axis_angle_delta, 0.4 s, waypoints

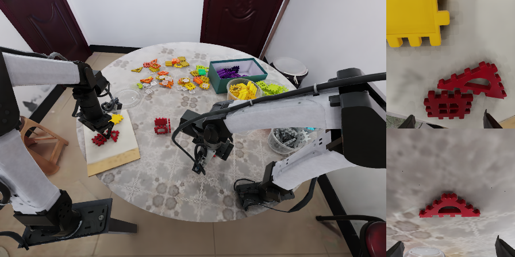R 185 -158 49, 28 -21 -94, 63 77 1, 90. L 302 272 40, -16 10 -98, -60 -80 2, 65. Camera -79 -1 563, 56 -15 -81, -15 -99 8

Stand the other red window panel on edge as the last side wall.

right rotation: -0.02 0.02 -1.00 0.1; gripper: 9.1
left position: 0.0 0.1 -2.5; rotation: 0.52 0.15 0.84 0.6; gripper: 6.6
